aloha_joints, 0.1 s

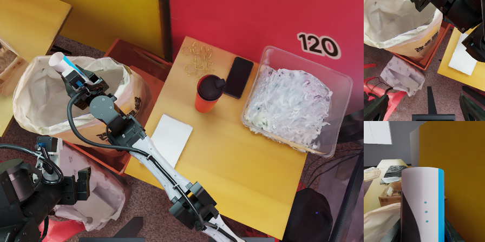R joints 44 152 139 13 -1 -1, 542 296 264, 72 70 2, 70 -72 1, 44. L joints 12 77 98 -84 6 12, 276 261 313, 47 0 -88, -2 -100 -1, 92. Camera 271 -10 912, 21 0 -98, 0 -100 0
[0.202, 1.344, 1.704, -1.460, 0.100, 0.210, 1.00, 0.764, 2.644, 2.427, 0.229, -0.012, -0.009, 0.48]

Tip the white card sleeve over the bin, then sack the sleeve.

[0.202, 1.344, 1.704, -1.460, 0.100, 0.210, 1.00, 0.764, 2.692, 2.474, 0.213, -0.001, -0.009, 0.47]
